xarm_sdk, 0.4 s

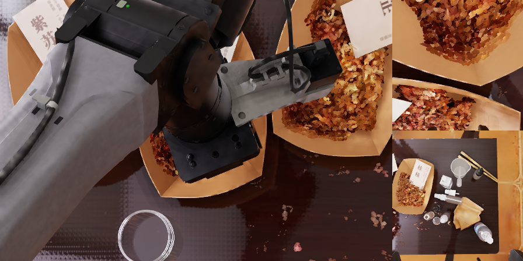R 273 -272 319, 47 1 -88, 1 -100 -1, 92. L 319 103 48, -1 1 -100, -92 -39 1, 34. Camera 173 -61 752, 20 25 -95, 5 -97 -25
right.set_servo_cartesian([273.0, -271.5, 318.9, -179.6, -28.3, 0.6])
right.set_gripper_position(850)
left.set_servo_cartesian([318.6, 102.9, 48.2, 179.5, 1.0, -66.8])
left.set_gripper_position(318)

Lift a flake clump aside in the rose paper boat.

left.set_servo_cartesian([318.0, 104.7, 25.7, 179.8, 0.9, -66.7])
left.set_gripper_position(314)
